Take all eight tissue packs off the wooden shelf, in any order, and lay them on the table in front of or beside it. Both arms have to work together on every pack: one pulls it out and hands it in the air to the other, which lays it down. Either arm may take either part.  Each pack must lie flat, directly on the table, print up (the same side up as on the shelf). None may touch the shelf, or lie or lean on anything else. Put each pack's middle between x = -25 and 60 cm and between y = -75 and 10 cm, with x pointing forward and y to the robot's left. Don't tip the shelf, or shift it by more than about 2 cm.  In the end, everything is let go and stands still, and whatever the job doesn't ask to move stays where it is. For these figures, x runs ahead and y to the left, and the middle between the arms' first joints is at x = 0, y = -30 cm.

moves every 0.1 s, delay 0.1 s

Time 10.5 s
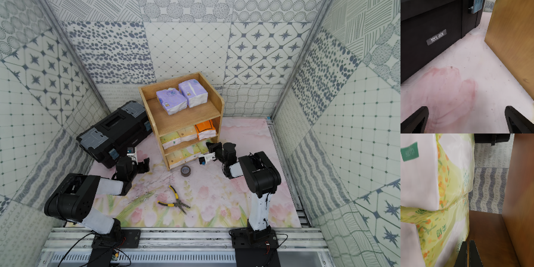C552 R511703389443527578486404523000 L416713369502551586600493502091

R504524490491501496500
R508520483493501497500
R511520476493501497500
R512519474492501497500
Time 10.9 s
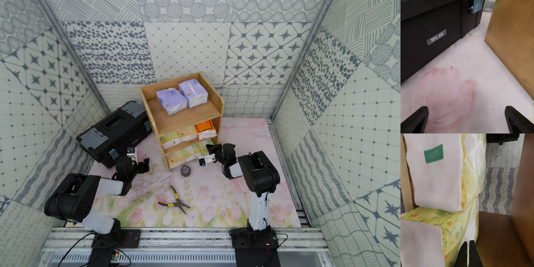C552 R512706388443530577485405526000 L416713369502551586600493502091

R512519477492501497500
R508503486496501498500
R505486494501501500500
R504477497
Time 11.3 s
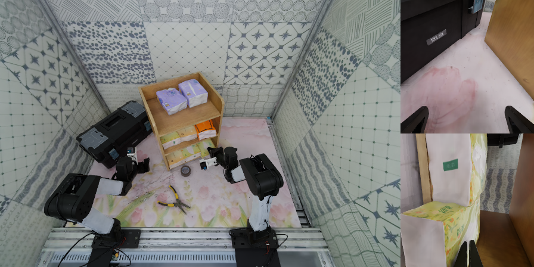C552 R513705383443530577484405526000 L416713369502551586600493502091

R503470500503501501500
R511477483
R519487467
R526498452
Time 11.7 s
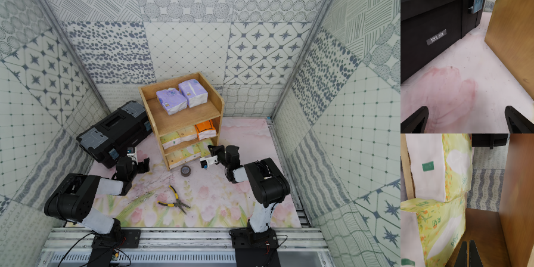C552 R514698382443527578485404523000 L416713369502551586600493502091

R527498449
R515497470502501500540
R504498490502502499540
R495507509500505498540
